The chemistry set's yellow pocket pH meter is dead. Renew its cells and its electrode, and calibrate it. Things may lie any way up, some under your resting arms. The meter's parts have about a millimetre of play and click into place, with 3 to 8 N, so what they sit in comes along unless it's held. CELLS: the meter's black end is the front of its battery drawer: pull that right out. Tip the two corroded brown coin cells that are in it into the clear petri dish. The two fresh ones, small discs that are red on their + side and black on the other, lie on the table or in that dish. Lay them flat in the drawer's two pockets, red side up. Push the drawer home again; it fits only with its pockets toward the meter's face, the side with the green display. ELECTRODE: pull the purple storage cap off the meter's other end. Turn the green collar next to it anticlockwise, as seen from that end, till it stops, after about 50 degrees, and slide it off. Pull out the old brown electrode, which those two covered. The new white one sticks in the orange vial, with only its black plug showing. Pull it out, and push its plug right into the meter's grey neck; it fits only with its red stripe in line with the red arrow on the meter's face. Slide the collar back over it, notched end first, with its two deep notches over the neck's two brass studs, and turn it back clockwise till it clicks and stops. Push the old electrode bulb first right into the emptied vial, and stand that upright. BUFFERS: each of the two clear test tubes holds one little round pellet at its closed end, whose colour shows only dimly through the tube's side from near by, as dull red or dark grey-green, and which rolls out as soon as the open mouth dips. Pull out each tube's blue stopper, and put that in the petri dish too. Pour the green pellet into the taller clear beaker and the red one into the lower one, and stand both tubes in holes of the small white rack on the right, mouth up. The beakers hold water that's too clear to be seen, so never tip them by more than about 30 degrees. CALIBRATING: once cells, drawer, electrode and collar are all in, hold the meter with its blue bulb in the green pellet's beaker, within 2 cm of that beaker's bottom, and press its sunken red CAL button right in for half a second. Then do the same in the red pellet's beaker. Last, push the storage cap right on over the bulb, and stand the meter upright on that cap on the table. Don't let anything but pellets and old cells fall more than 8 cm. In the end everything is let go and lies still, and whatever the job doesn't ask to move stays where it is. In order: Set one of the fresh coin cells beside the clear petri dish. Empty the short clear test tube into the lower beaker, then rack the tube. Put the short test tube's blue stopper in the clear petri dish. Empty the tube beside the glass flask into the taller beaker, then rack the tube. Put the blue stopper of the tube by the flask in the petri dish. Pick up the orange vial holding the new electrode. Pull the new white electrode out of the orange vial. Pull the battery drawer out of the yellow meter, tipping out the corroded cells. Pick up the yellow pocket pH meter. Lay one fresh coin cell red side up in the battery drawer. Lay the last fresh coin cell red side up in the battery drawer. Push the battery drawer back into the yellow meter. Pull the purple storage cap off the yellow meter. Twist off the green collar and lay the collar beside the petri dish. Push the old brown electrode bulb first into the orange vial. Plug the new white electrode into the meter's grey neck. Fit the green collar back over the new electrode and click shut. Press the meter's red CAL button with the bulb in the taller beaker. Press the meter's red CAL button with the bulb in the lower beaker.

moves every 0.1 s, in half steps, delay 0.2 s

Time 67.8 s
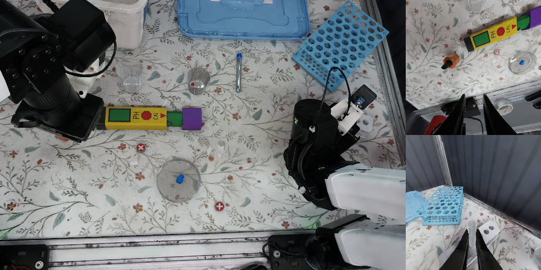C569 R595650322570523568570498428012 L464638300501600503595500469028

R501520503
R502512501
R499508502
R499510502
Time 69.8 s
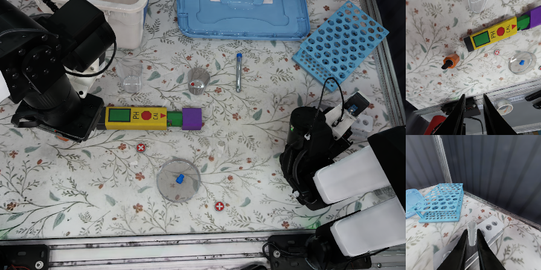C569 R595656323570521568570500428024 L464638300501600503595500469028

hold
hold
R481496484
R461490467
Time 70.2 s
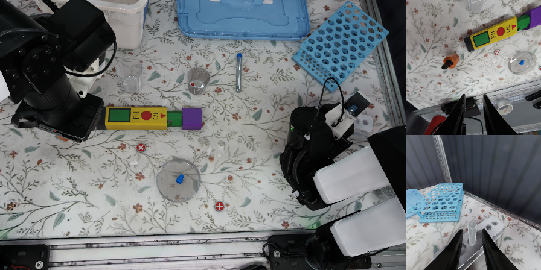C569 R595656323570521568570500428033 L464638300501600503595500469028

R452488467492498503505
R457492474485500504505
R463502488469500505500
R456512494455494505500
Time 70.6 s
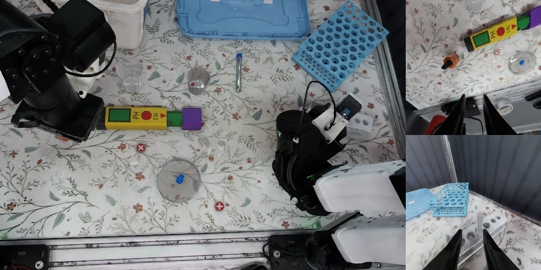C569 R587653321565523572574504432036 L464638300501600503595500469028

R455514500447490507500
R452514503443484512500
R453514505442482514500
R451514509441480515500
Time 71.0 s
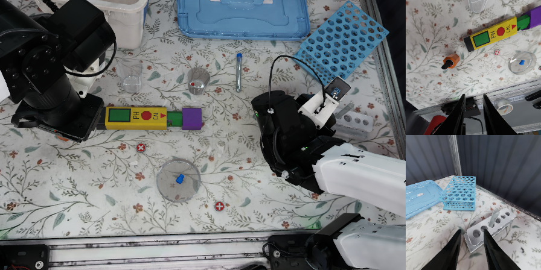C569 R579651325561537570576499435037 L464638300501600503595500469028

R453516514441478515500
R453516519441478515500
R454512522443476516500
R453510523442476518500
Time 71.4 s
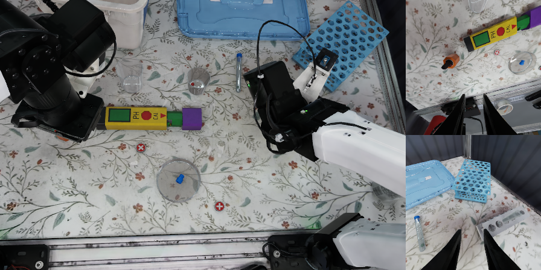C569 R571651330549559564582493444037 L464638300501600503595500469028

R454510524442474518500
R454510524442474518500
R454512522442472518500
R454512522442472518500
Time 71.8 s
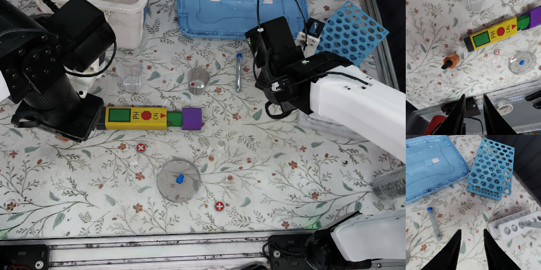C569 R564651339536577552588490454037 L464638300501600503595500469028

R455514518441472520500
R456514516443472521500
R456518512443472521500
R454518508441472520500
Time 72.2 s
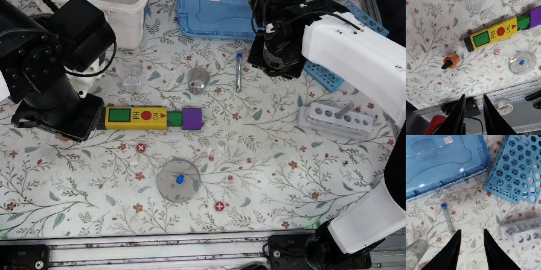C569 R557652348522591536594491467037 L464638300501600503595500469028

R453522504440472522500
R453524499440472522500
R470516480453480514500
R474516471454482513500
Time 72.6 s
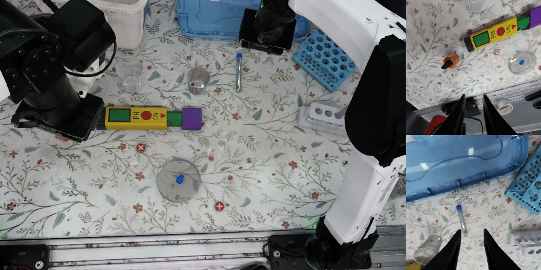C569 R549655358508598518598496480037 L464638300501600503595500469028

R476514468456482512500
R474512480458484513500
R484512474464488509500
R493512461470492505500
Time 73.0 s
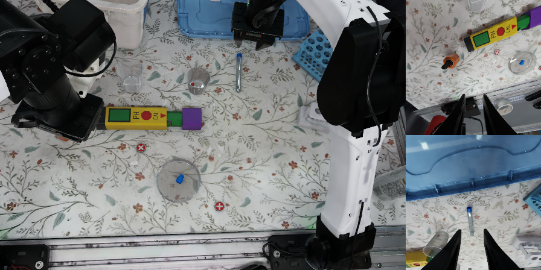C569 R544659362500600502599500489037 L464638300501600503595500469028

R498510454477494502500
R499512462481496502500
R498516463482496500500
R499520466485496499500
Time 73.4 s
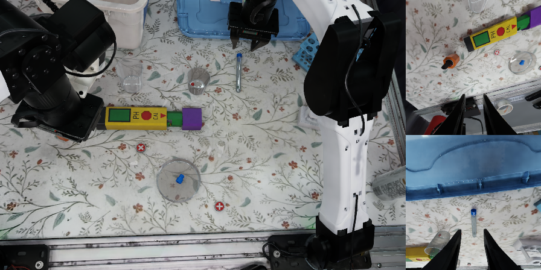C569 R542661362497600495600502492037 L464638300501600503595500469028

R497522470485496499500
R496520471487498500500
R496512476488498501500
R496510476488498501500
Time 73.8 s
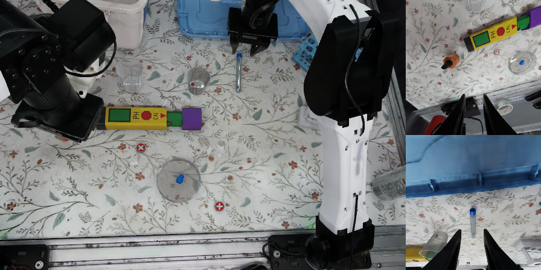C569 R543663360497600492600502493037 L464638300501600503595500469028

R496506476488498501500
R496506476488498501500
R497506474488498501500
R499506475489498499500
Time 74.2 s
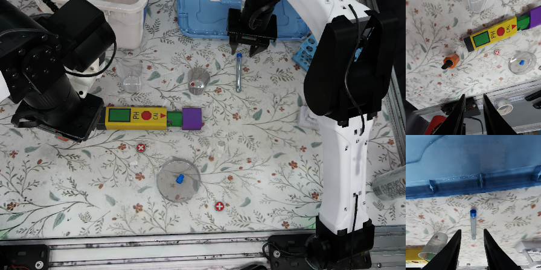C569 R542664360497600493600502493037 L464638300501600503595500469028

R500504478489498499500
R501500485492500498500
R500500491
hold
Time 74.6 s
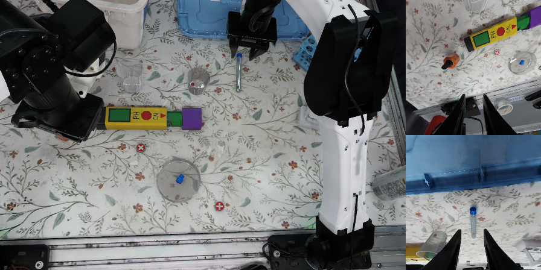C569 R543665358497599489600503493037 L464638300501600503595500469028

R498496504
R497492505
R497494505
R498496504
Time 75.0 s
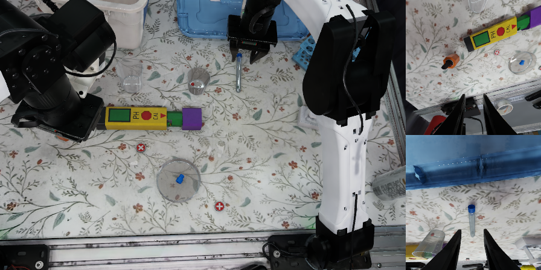C569 R543665357497599486600502493037 L464638300501600503595500469028

R498498504
R498498504
hold
hold
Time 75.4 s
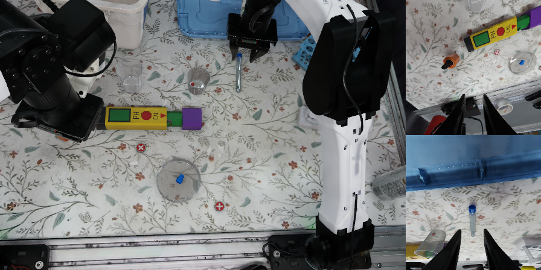C569 R543665357497599487600502493037 L464638300501600503595500469028

hold
R500514496
R499524493498498499500
R498532490
R498524495
R497524496
R498522499
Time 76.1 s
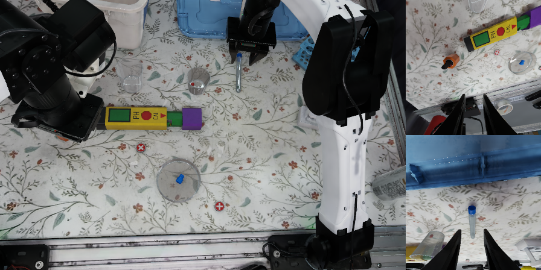C569 R543667356498599485600501493037 L464638300501600503595500469028

R498524499
R500520500
R499518502
R499518502
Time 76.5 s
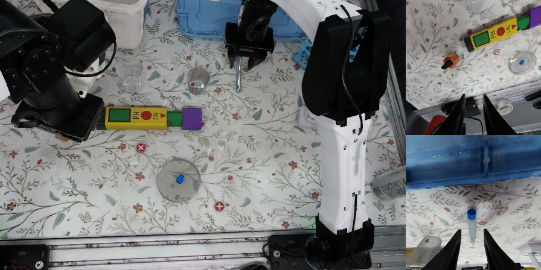C569 R543670355498599485600501493037 L464638300501600503595500469028

R499514502
R499510502
R500508500
R501506498
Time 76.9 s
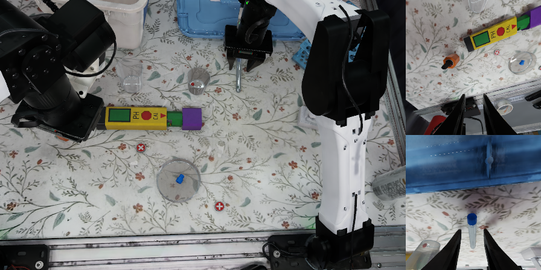C569 R543672355498599485600501493038 L464638300501600503595500469028

R501506498
hold
hold
R500502500500498500462
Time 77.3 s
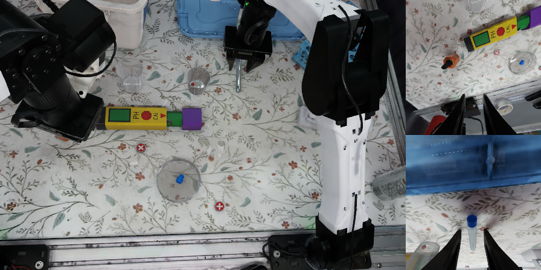C569 R543673355498599486600501493038 L464638300501600503595500469028

R500502500500498500462
R501502498500498500485
R503502499500498500489
R503502499500500500489
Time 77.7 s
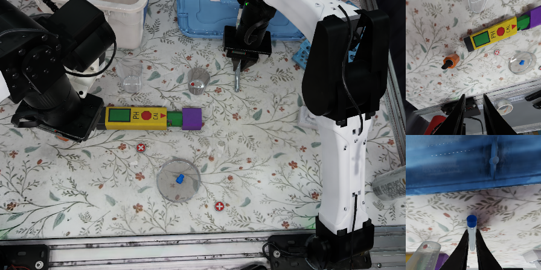C569 R542673355497599486600502493012 L464638300501600503595500469028

R503502499500500500489
R503476499 L524498501491506487510
R504452497 L548494502483510476510
R503424486507492495490 L562492506478514469505
R501400476513482491490 L565492503477516466500
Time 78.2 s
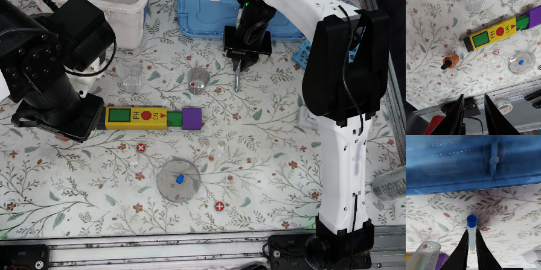C569 R542673355497599486600502493012 L465638300504600502595497468035

R501390471519478489490 L555492498478516469500
R503390459524472487490 L555488496476516468500
R509402451527472487490 L560486496475518465500
R512424457522476487490 L554488495478516469500
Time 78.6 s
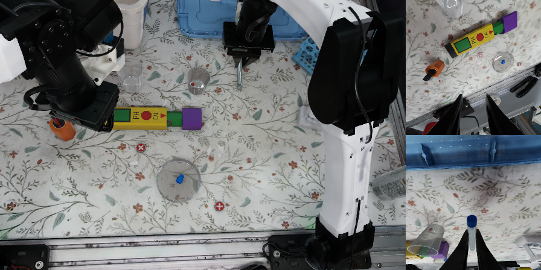C569 R541663352501600491600499501012 L474637303518598491591480465038

R508430462529474487490 L557488493476516468500
R506434461535472488490 L561486495475516465500
R509444464529474490490 L554486495478514469500
R504440466535474493490 L558488491477516466500
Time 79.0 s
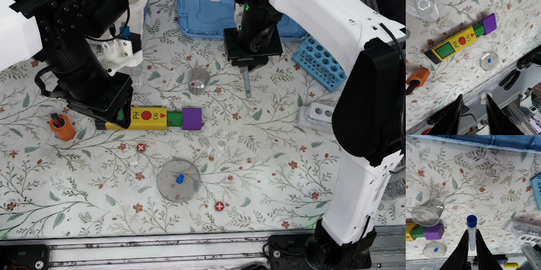C569 R541653341508600500599493514012 L482636304531593480585464462038

R504444466538472492490 L564486487474518462500
R505458467531478491490 L557486488476516468500
R500456464536476491490 L565488486475516465500
R501460462539474493490 L571488479472516462500
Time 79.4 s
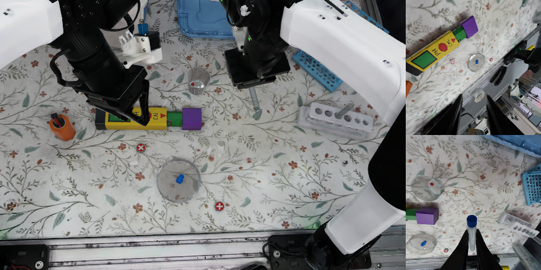C569 R542647330511599512595486527012 L490635305542586469577449461038

R502466470535480493490 L561488481477514466500
R499464466537478494490 L572492477473516464500
R498466463541476494490 L586494471470518461500
R499474470532482494490 L574494472477514466500
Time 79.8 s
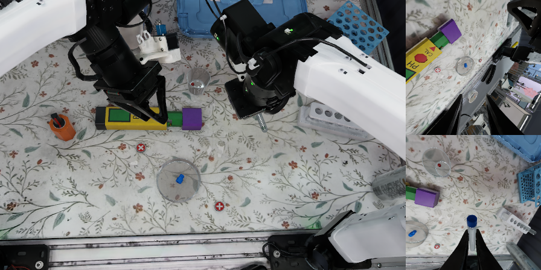C569 R542643320513596526590478538012 L498635305551576459567435464038

R497472470537480494490 L549492473483510476500
R493474470543480495490 L525484481491506482500
R493482452546476492490 L517484488494504486500
R488478452549476495490 L514488489495504488500
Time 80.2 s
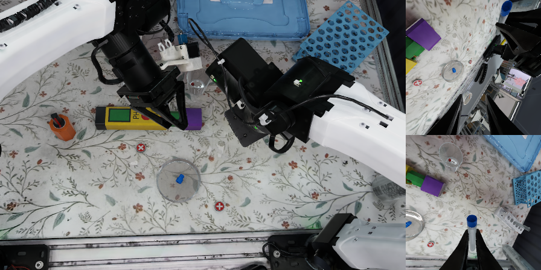C569 R541642311511591540582469547012 L506636303556566449558426466038

R486478466553480497490 L514488489494502490500
R483482471553482497490 L512492490495502493500
R481484479555484498490 L508494493496502496500
R476482486555484501490 L504498496
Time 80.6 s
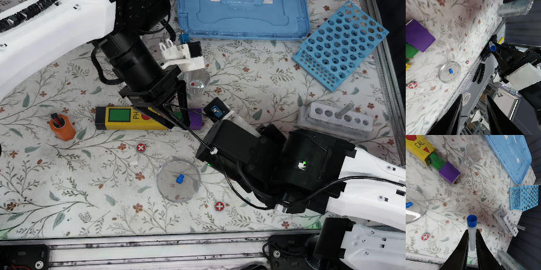C569 R539644298506582557568455557012 L507635302558563448554423467038

R471480495556484503490
R466478501555484505490 L499504497
R459480511557484506490 L498504499
R452482516555482505490
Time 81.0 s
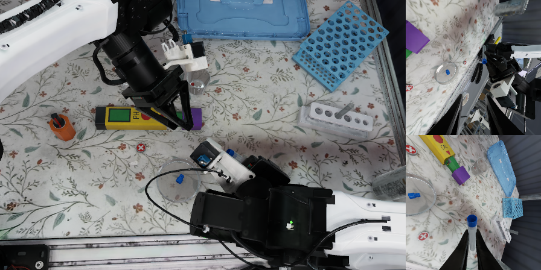C569 R536646291499568573555439557012 L508634302559561447552421467038

R449480526555482505490
R441474533555480505490
R439470537550482507490
R439464537543484508490
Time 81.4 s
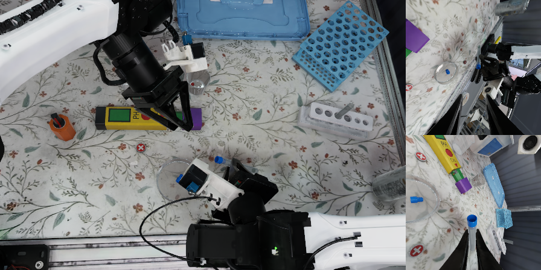C569 R532649292490552585545426550012 L508635301559561447553421468038

R448458532535492511490
R461454525525498512490 L504506496
R473456518518504513490 L508510493
R486462515514506512490 L510512489
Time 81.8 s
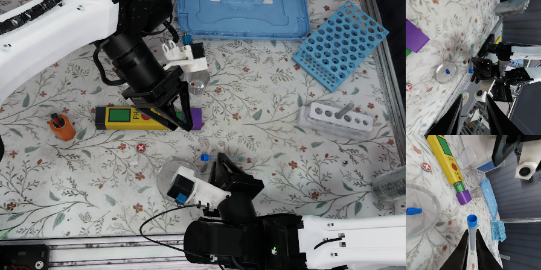C569 R525651295481539590537418544012 L508635301559561447553421468038

R493470514513508511490 L510516489
R496474513511508510490 L511516492
R500476513509510509490 L511514492
R500480509507508508490 L509508496
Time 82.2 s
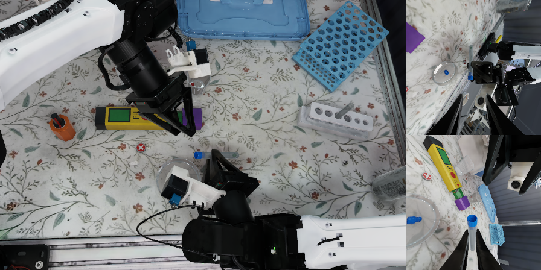C569 R523648295478535591538417541012 L510636299558561445553421468038

R499486506504506504490 L505504498
R496490503502502505490 L504498502
R495492502 L502496501
R493494501
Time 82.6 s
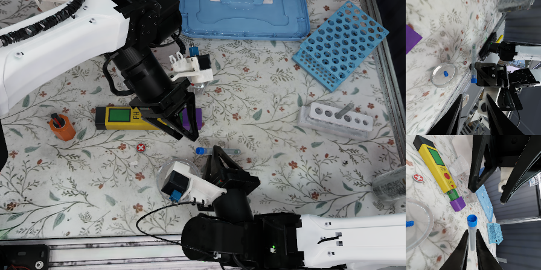C569 R523647296481532593541417537012 L511638299557561445553422468038

R496494500 L500494500
R496496500 L500492500
R496496498 L500490500
L499490497
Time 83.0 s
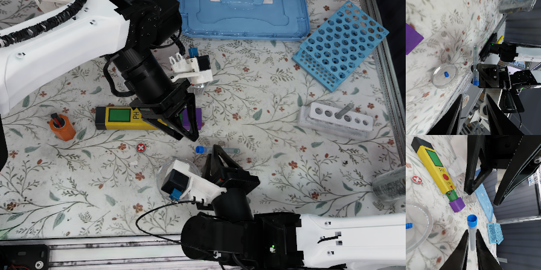C569 R523646297481531593542417537012 L511639299558561446554422469038

L501492498
L500496500
hold
hold
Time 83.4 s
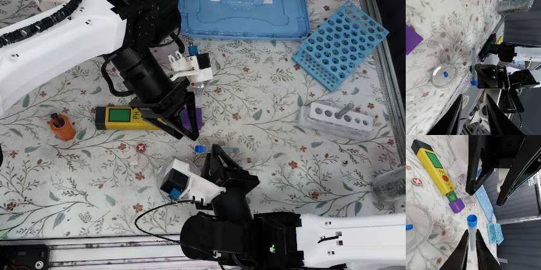C569 R523645297480531593543418537012 L511638299558561447553422468038

hold
hold
hold
hold
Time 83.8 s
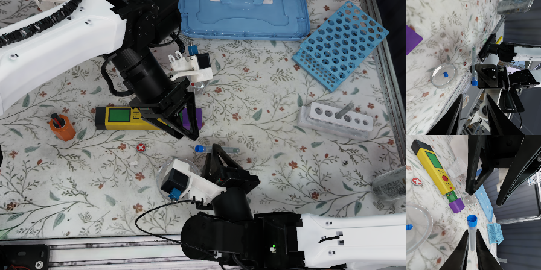C569 R523645297480531593543418537012 L511638299558561447553422468038

hold
hold
L505508489503498499500
L510512480
L512516475503494499500
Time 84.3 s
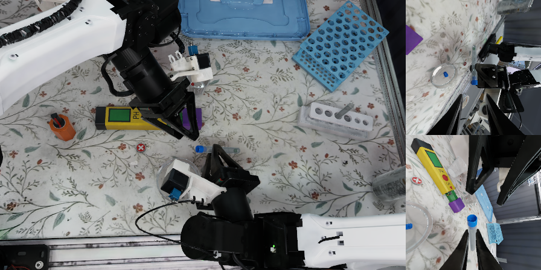C569 R523645297481531593543417537012 L511638299558561447553422468038

L512506484505494498500
L514504494505494498500
L515504501506496496500
L514510498
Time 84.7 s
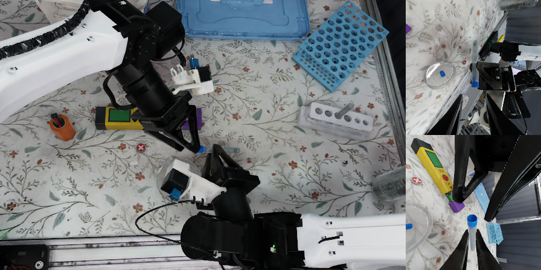C569 R523645297481531593543417537012 L512640294558562447554422469038

L512512495
L512510495
L512508495
L508504497
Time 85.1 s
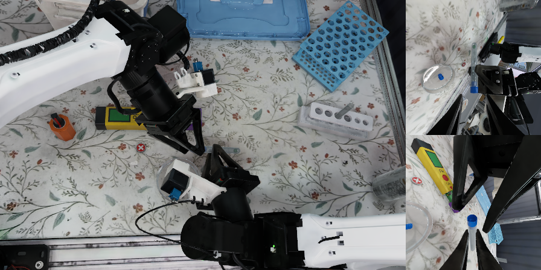C569 R523645297481531593543417537012 L514642293559562448554422468038

L504502500
hold
hold
hold
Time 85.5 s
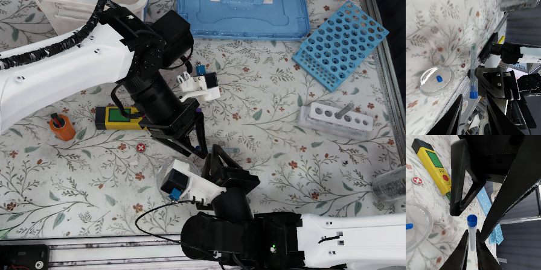C569 R523646297480531593543417537012 L515643292559562448554422468038

hold
hold
hold
hold
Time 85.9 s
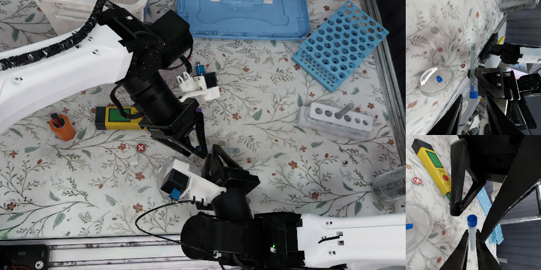C569 R523646297480531593543417537012 L515643292559562448554422468038

hold
hold
L500502500499500502462
L500502500499500502462
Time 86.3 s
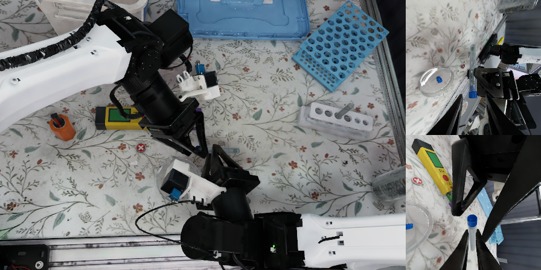C569 R523646297480531593543417537012 L515643293560562449553422468038

L499502502499500502485
L500498500498500499489
L500498500500500500489
L500500500500500500489
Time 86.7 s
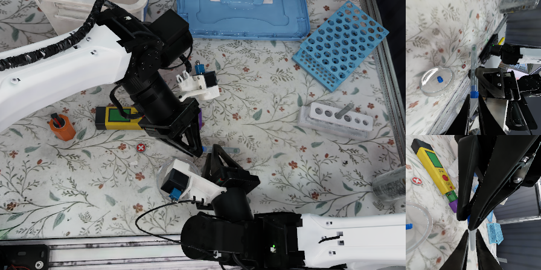C569 R523646297480531593543417537012 L515643293560562449554422468012

R508506502501502494490 L493500496496500504490
R516512504501502489490 L487502496494498508490
R524516505502502483490 L481504493493498510490
R530522506502504479490 L477506488489498513490
R538524505502504474490 L473506487488498514490
R542528505503504472490 L470506485488498516490
R546528507504506470490 L467508481487498518490
R550530507503506468490 L466508479484500519490
R554532509504506466490 L463508475483500521490
R558532509504506464490 L461508474482500522490
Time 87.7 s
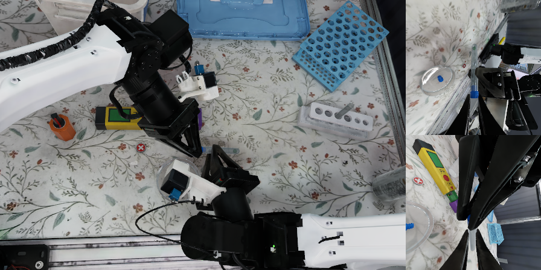C569 R523646297480532593542418538012 L515643293559563449555423468012

R562534511505508462490 L460508473482500522490
R566534511506508461490 L460508473482500522490
R566534511506510461490 L455504473482500522490
R566534511506510461490 L452502471480500522490
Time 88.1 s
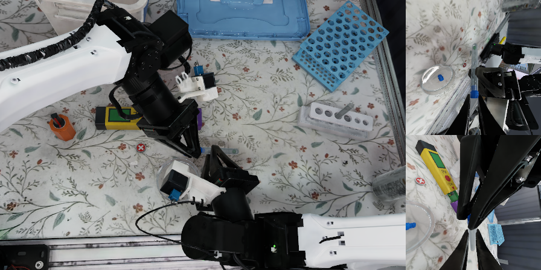C569 R522646296479533592542418539012 L514643292558563449555423468012

R565534512506510461490 L453502472480500522490
R564530511507510463490 L455502473483498521490
R539514506509506478490 L471502486491500513490
R529508505508504484490 L480504495496500507490
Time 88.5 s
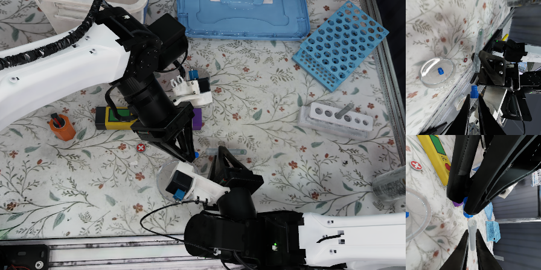C569 R527649297484535592534414539012 L511643290555563445560424473012

R522506504506504487490 L483504498499500506490
R513502504504502491490 L486504502
R507500504503502495490 L487504503
R504500502 L490502502
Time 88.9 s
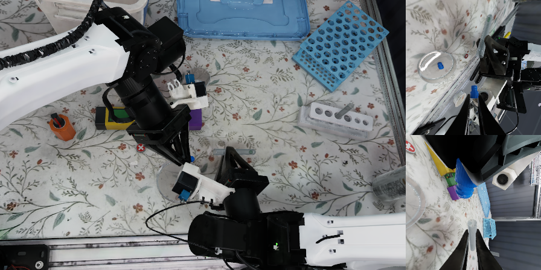C569 R530650298488534593529411536012 L510643288553563444562425475012

L494502499
hold
hold
hold
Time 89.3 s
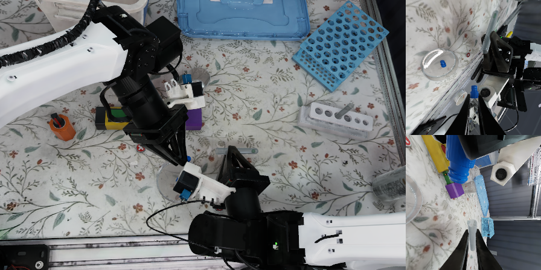C569 R531650298489533594527410535012 L508644288552564443563426475012

hold
L493490510
L487480518
R525486504494504504490 L469468531509500509490
R549472509487508507490 L458460544518502518490
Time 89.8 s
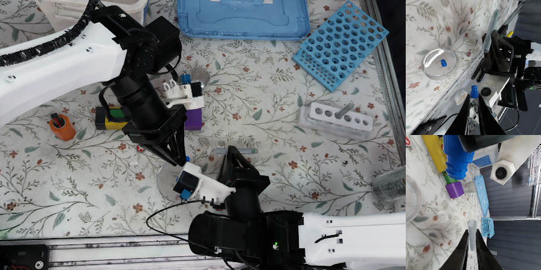C569 R531650298489533594527410535012 L507643289552564443563427475012

R560464510483510512490 L455462540520504523490
R567472513479512510490 L462480523520506528490
R570484517477510502490 L470498507520506532490
R569484519477510502490 L475508501520506532490
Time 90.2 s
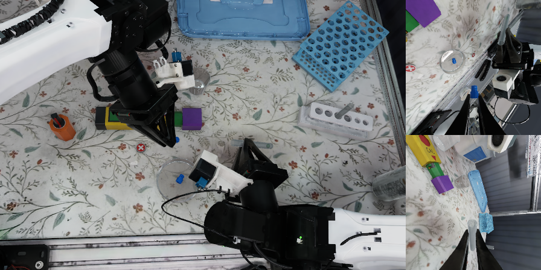C569 R539644300494534594534413534012 L502638296548572449568433469012

R563478522479508501490 L488516492522504531490
R555474525480506499490 L501522485524502532490
R548470529483506498490 L509530482527500531490
R540460531487504498490 L515546479527498531490
